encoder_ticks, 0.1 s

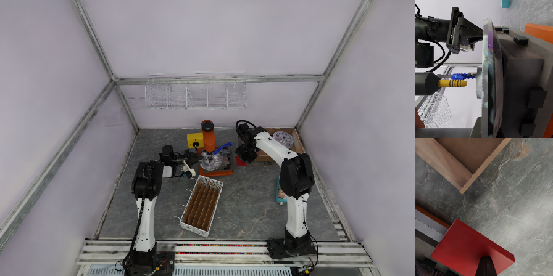R joints 16 119 103 -68 0 71, 408 -180 93, 10 4 -99, -81 -57 -11, 0. L joints -11 137 75 59 78 94, 451 51 99, 1 -100 -1, 1 1 -100, 6. Camera -93 58 882, 66 -5 -75, -10 -99 -2
2233,3397,3218,1275,2043,2855,0,1923,3604,2904,2714,2934,3115,6

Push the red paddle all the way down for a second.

2233,3435,3171,1332,2040,2855,0,1923,3604,2904,2714,2934,3115,0
